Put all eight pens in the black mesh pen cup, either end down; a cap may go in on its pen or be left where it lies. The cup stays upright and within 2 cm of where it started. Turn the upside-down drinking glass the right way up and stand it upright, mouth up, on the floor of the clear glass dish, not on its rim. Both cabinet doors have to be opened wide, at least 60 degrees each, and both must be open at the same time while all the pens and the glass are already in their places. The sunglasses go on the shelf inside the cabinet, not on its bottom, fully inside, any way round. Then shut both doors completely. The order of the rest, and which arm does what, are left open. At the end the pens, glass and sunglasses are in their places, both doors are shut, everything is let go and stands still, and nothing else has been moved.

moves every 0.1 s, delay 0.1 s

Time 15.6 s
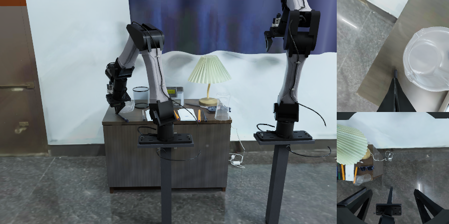C520 R621548578498588547600501502092 L437621583480592534585499552000

L508435496521510504500
L511440498523511504500
L517449507524513504500
L519451516526514505500
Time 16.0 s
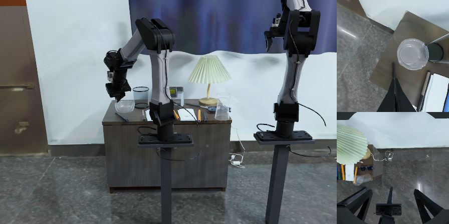C520 R621548578498588547600501502092 L439605580479584550588494547000

L518449524529514506500
L517447528531514508500
L518446531532514508500
L519444532533514509500
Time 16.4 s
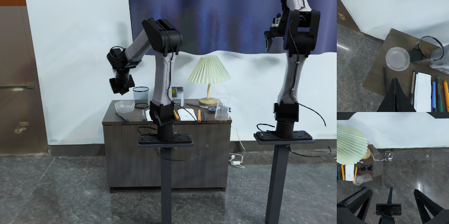C520 R621548578498588547600501502092 L445597584484571568593487535000

L520441534534513509500
L523439535534514509500
L524437535535513508500
L524436534535513508500
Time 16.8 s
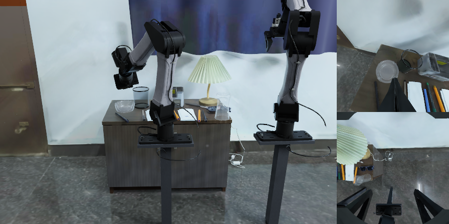C520 R621548578498588547600501502092 L451589592490552585596484521000

L525437534535513509500
L526438534535513509500
L526443533534513508500
L526446531534513507500
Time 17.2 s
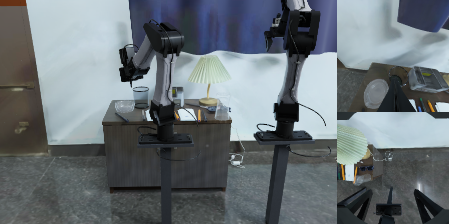C520 R621548578498588547600501502092 L458578602498527596599486506000

L522449524530511507500
L519451518527509506500
L513457509521506505500
L509466503515505504500
